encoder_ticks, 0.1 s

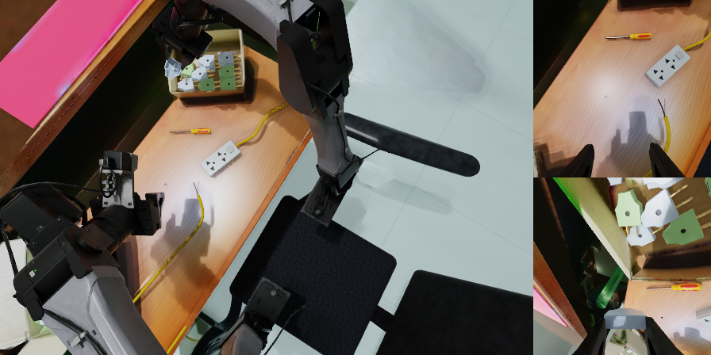R joints -12 117 112 -67 -23 74, 464 -229 159, 34 33 -88, -92 -5 -38, 36. L joints -12 89 78 -57 25 43, 327 62 174, 23 -47 -85, -87 -49 3, 52. Camera 87 -2 698, 11 -17 -98, -86 -52 0
1911,3383,3318,1289,1790,2892,36,1909,3055,2932,1395,2329,2542,52

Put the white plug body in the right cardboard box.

1891,3470,3415,1318,1899,2857,32,1916,3054,2925,1416,2312,2515,53
